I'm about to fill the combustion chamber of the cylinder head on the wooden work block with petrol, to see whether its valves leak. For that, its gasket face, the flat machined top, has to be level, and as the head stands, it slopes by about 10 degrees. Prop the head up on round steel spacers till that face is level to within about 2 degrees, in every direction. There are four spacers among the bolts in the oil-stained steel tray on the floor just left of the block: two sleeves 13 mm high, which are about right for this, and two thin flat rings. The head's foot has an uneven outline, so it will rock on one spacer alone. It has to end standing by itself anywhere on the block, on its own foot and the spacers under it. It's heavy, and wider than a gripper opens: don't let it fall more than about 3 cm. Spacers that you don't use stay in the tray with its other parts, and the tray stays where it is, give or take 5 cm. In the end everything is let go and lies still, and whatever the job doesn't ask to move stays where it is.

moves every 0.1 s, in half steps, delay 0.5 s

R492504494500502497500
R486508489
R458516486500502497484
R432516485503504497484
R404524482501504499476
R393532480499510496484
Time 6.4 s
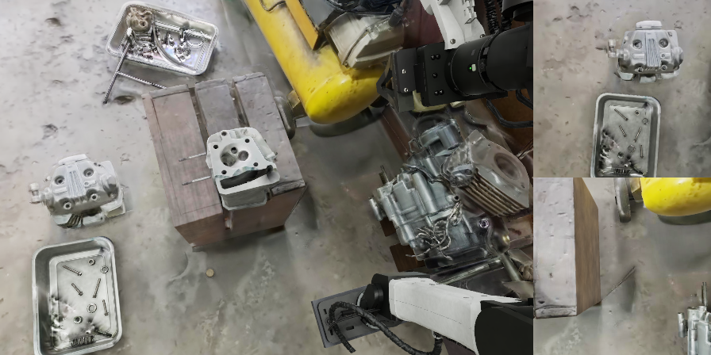C568 R562601323486589544596501528094 L411602285487589544595498530094

R388538475497514497475
R388540475497518497483
R387538480496520499475
R384532482499520501483
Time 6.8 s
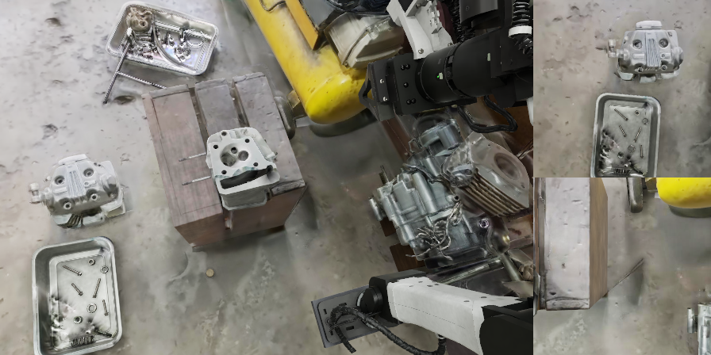C568 R548607319486591539594499535067 L411602285487589544595498530094

R391528484500520500478
R395522485501518501486
R408514490503518503484
R418512491503516503491
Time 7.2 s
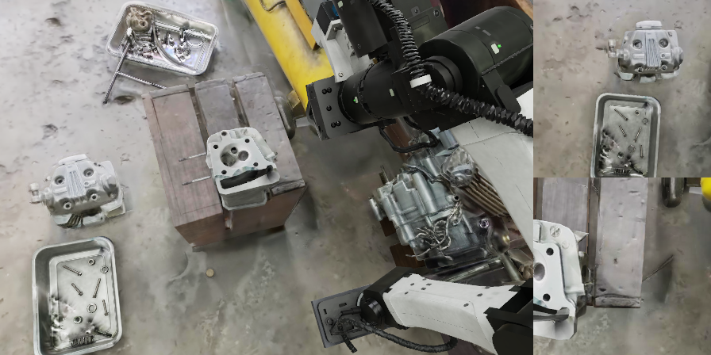C568 R529612313487593535593499537039 L411602285487589544595498530094

R436508493503514503493
R448506495503512503500
R465500498504510501495
R475496503504508501500
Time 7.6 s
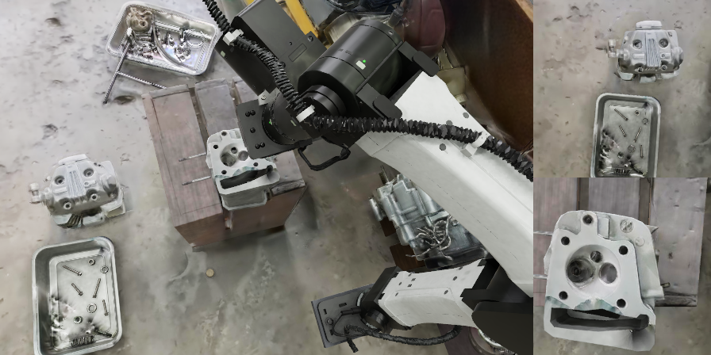C568 R511619308490594532593498536012 L411602285487589544595498530094

R484494504506508500500
R491492506506506500500
R503494500501504499500
R510496493499502496500
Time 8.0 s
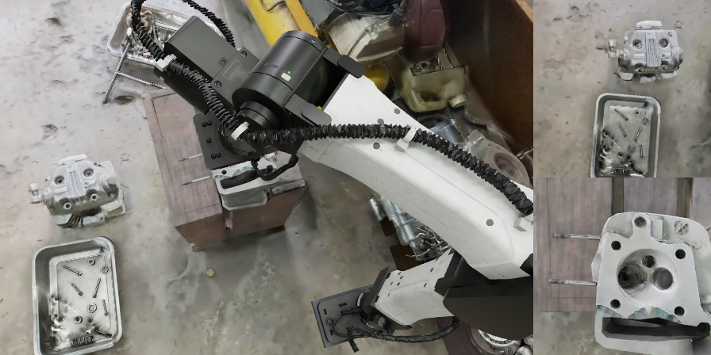C568 R502622306491595530594499533000 L411602285487589544595498530094

R510496493
R510496493
R510496493
R510496493
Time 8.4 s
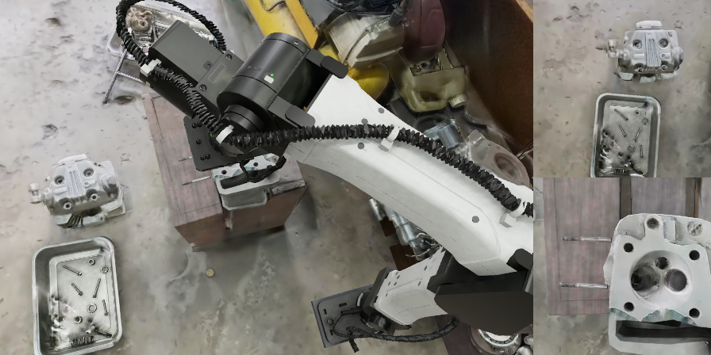C568 R500623306491595531595499532000 L411602285487589544595498530094

R509496494
R507496496
R506496497
R504494499
R504494499
R504496499
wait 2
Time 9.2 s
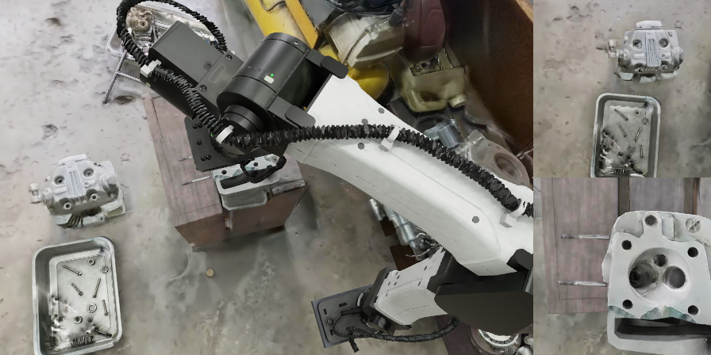C568 R501623305491595530595499531000 L411602285487589544595498530094

hold
hold
R492512497501500501500
R479522496501500504500
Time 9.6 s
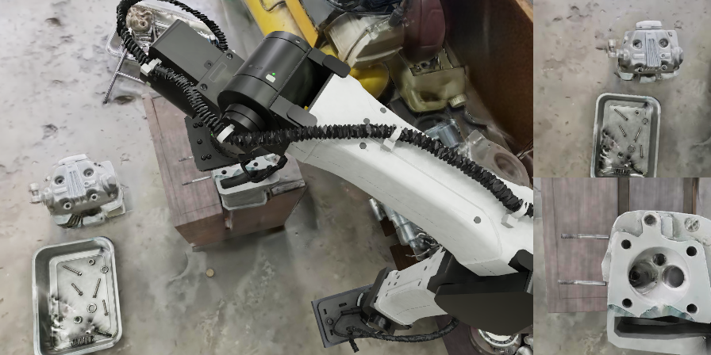C568 R501622305491595530595499531000 L411602285487589544595498530094

R466552488501502501500
R458578486504504499500
R446598480506504500500
R438606480506506503500
R442604487506506506500
R446598494507508507500
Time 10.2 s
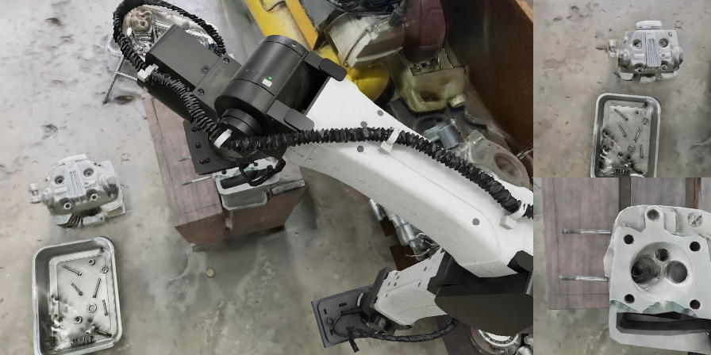C568 R500624303492595529595498532000 L411602285487589544595498530094

R459594501506508509500
R467592507506506509500
R476590510506504509500
R480588511504502507500
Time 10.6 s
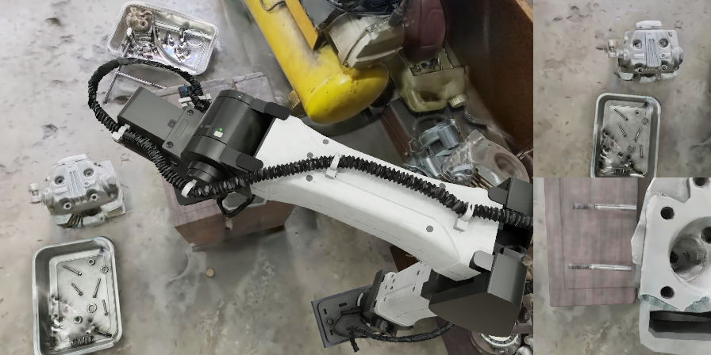C568 R494639297495596529595495532000 L411602285487589544595498530094

R482576518506502506500
R484564524506502506500
R474540531501500510500
R467522535499498513500
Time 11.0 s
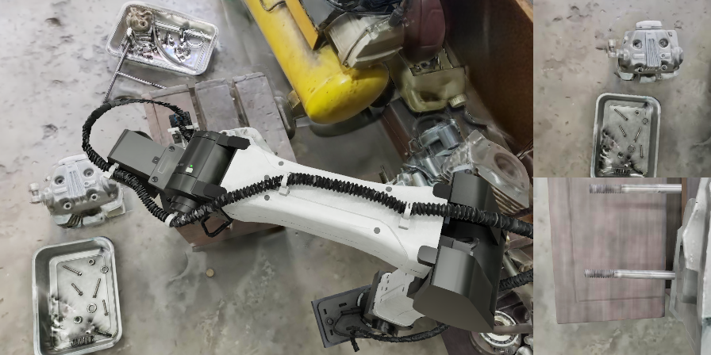C568 R491652296496595530595495530000 L411602285487589544595498530094

R483516540499504504500
R498510541500510497500
R497508537500514497500
R497508534500518497500
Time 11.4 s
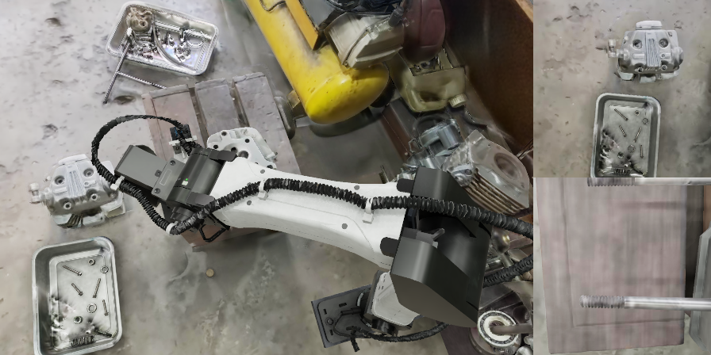C568 R489661297494595531595496530000 L411602285487589544595498530094

R501510533501524496500
R505512534500526494500
R507512538500532494500
R507510544500536494500
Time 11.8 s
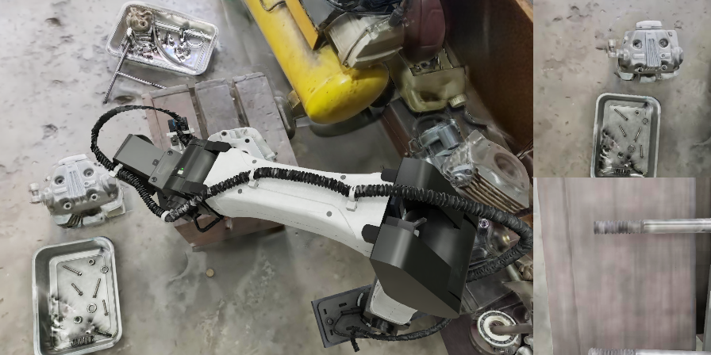C568 R486661302494595532597498526000 L411602285487589544595498530094

R508512548500540494500
R512512547499542493500
R518514547499542493500
R520514545499542493500
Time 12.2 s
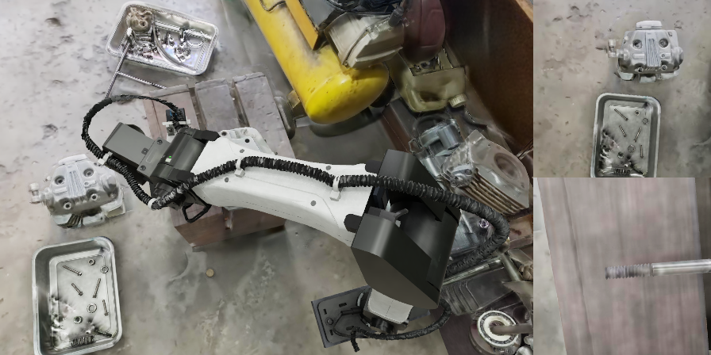C568 R484661305496595532599498516000 L411602285487589544595498530094

R524514544497542491500
R527514544497542491500
R529516544499542490500
R534516543499542490500
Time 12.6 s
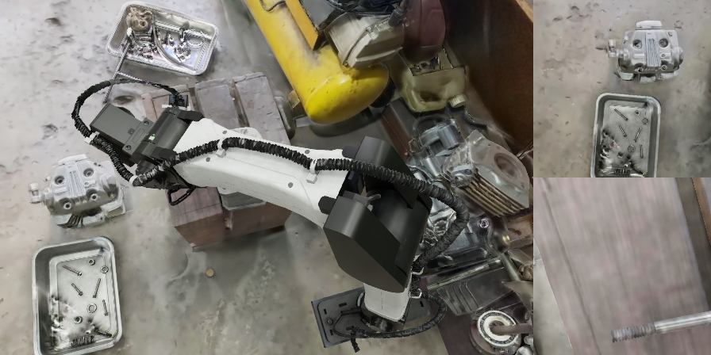C568 R481661313502594533600500496000 L411602285487589544595498530094

R535518541497542489500
R538518541496542490500
R539518540496542490500
R544518538496542490500
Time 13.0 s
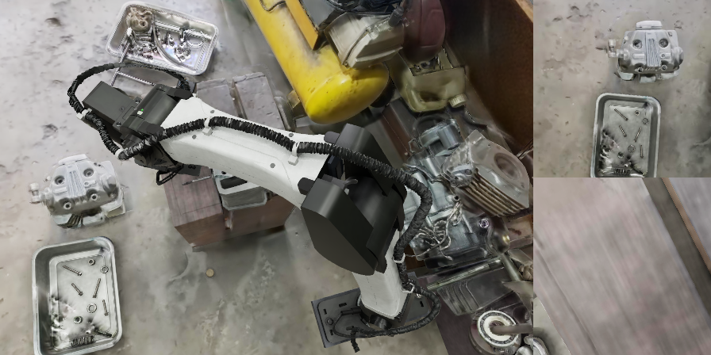C568 R481660319507594532598500479000 L411602285487589544595498530094

R546518536496542490500
R548518534496542487500
R548518531496540487500
R548518529494538489500
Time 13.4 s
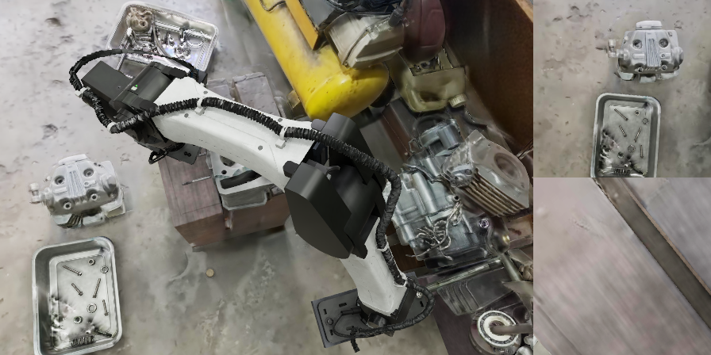C568 R482660327513594530591501459000 L411602285487589544595498530094

R547520519494530489500
R544518513494524489500
R537520506494516489500
R530520502494510489500
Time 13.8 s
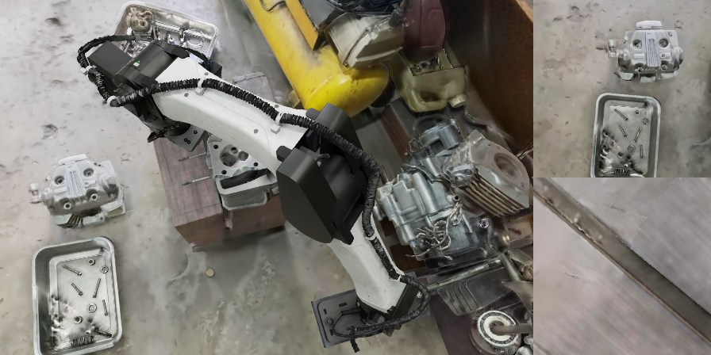C568 R484660333518594528582502442000 L411602285487589544595498530094

R516520493494504489500
R501520484494502489500
R490520476494502489500
R485520470494502489500
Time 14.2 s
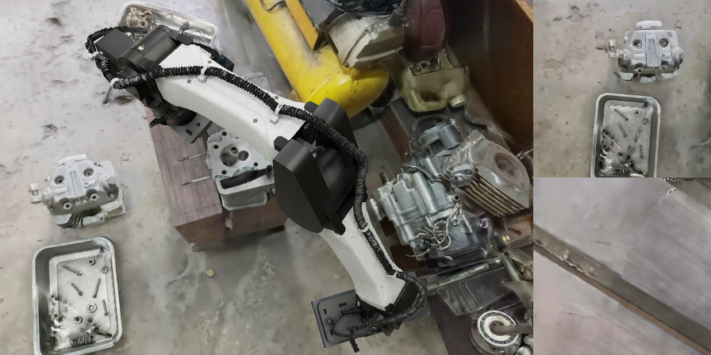C568 R487660336521594526575502434000 L411602285487589544595498530094

R489520469493500487500
R500522475493500487500
R510520484493502490500
R514518492493502493500
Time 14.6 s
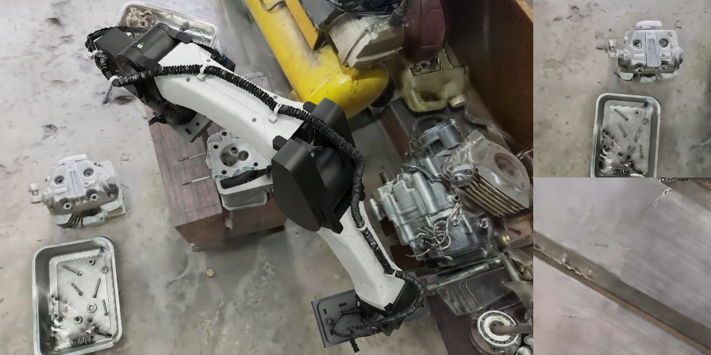C568 R484660335521594526574502433000 L411602285487589544595498530094

R514518494493502493500
R514518494493502493500
R514518494493502493500
R513518493493502493500
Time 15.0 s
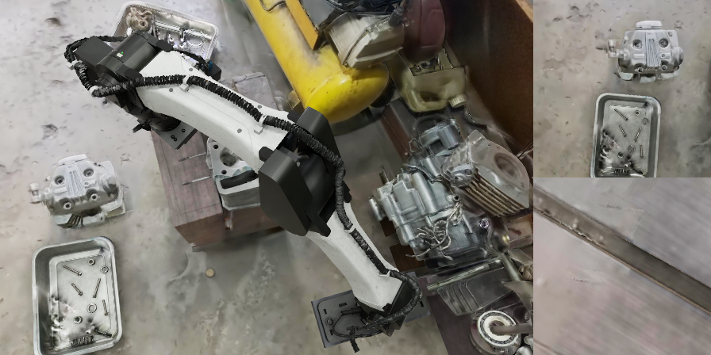C568 R481660332521594526575502434000 L411602285487589544595498530094

R513518493493500493500
R514518494493500493500
R514518494493500493500
R513518493493500493500
R513518493493500493500
R514518494493500493500
R514518494493500493500
R514518494493500493500
R514518494493500493500
R513518493493500493500
R513518493493500493500
R513518493493500493500
R511518494494500494500
R511516494494500494500
R511516494494500494500
R511516494494500494500
R511516494494500494500
R511516494494500494500
R511516494494500494500
R509516494494500494500
R506512494
R503506497
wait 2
R499496499
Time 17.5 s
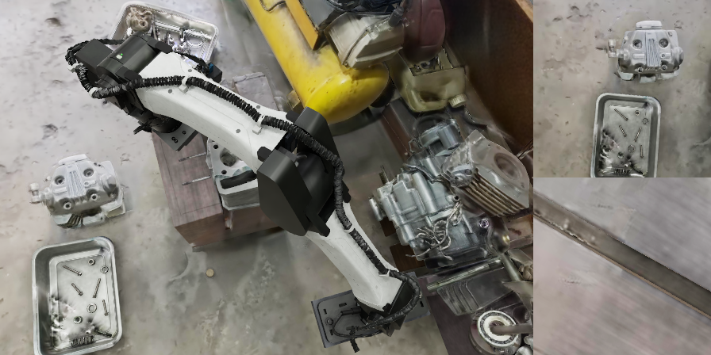C568 R482662332523594524575499433000 L411602285487589544595498530094

R500472503506496500500 L507504501503500503500
R503450509513492496500 L511508503507498507500
R508416514521484490500 L540522503513500507490
R513384521528476486500 L561526505521500507490
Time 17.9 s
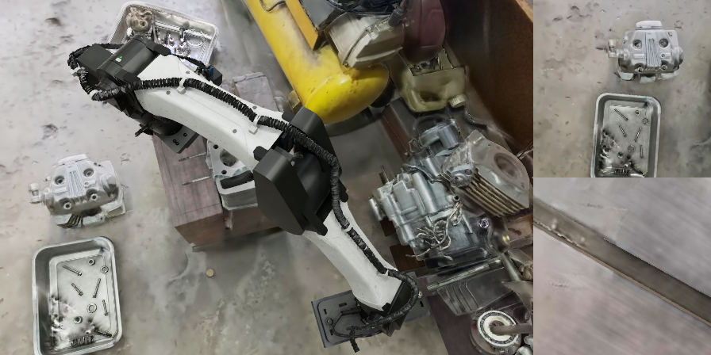C568 R482663331524594523575498433000 L411602285487589544595498530094

R527362519535466479500 L592538508531500509482
R542348514538460473500 L607548515537498509487
R561348513535456499514 L620558522542494506480
R571352517531454526513 L619556529547488504486
R581366519527454547523 L619560535548484503479
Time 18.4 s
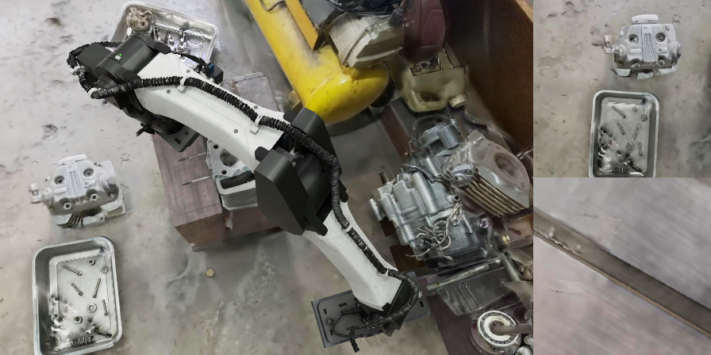C568 R484659332527592527577496436000 L417608284489589544596499527085

R572376536529454564513 L619564537548480503486
R568396534528452565520 L616560537551476500480
R561408527525446562514 L616554537554476497486
R556408523527442561521 L617548536557476495480
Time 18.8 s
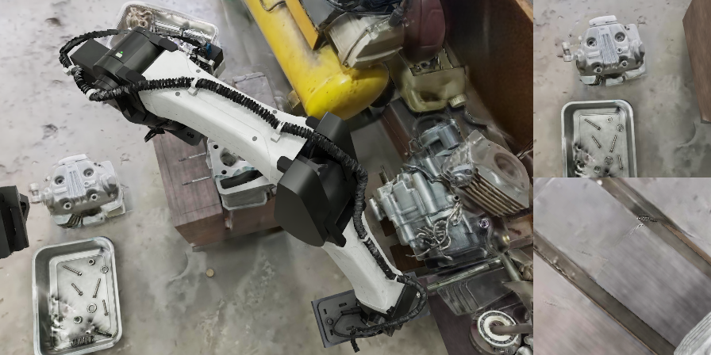C568 R495646328531587539588490453012 L441622282491583554599501515059

R556402520528440562514 L621548535557478492487
R562406506525440560521 L614540533555482490483
R565412492521438558514 L607536532554484489489
R561410493522436557520 L597524533550486485486
